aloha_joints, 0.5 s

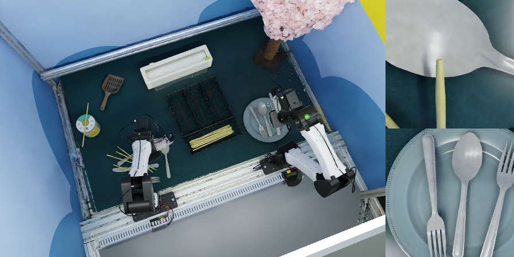R joints 7 47 58 -78 3 7, 164 -293 189, 39 0 -92, 0 -100 0, 22. L joints -15 83 48 -53 4 63, 220 236 42, 0 -7 -100, -98 -20 1, 15. Camera -124 168 1364, 28 -10 -95, -33 -94 0
[-0.254, 1.453, 0.842, -0.930, 0.068, 1.106, 0.16, 0.126, 0.824, 1.005, -1.362, 0.052, 0.115, 0.24]

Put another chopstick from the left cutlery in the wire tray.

[-0.258, 1.473, 0.822, -0.885, 0.058, 1.101, 0.17, 0.126, 0.824, 1.005, -1.362, 0.052, 0.115, 0.25]
